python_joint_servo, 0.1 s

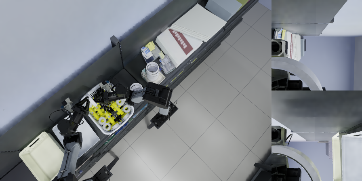R joints 28 102 36 64 -31 89, 353 -21 181, 51 86 -2, -1 -1 -100, 9. L joints -28 94 50 43 39 -91, 360 1 259, 39 -92 -1, 2 0 100, 10. Camera 23 -47 1083, 22 -21 -95, -68 -73 0
right.servo_j([0.494, 1.776, 0.633, 1.120, -0.541, 1.558])
right.gripper.move(0.009)
left.servo_j([-0.481, 1.647, 0.879, 0.759, 0.687, -1.587])
left.gripper.move(0.010)

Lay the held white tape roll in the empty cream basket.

right.servo_j([0.496, 1.778, 0.630, 1.125, -0.540, 1.566])
right.gripper.move(0.030)
left.servo_j([-0.481, 1.647, 0.877, 0.760, 0.688, -1.580])
left.gripper.move(0.000)
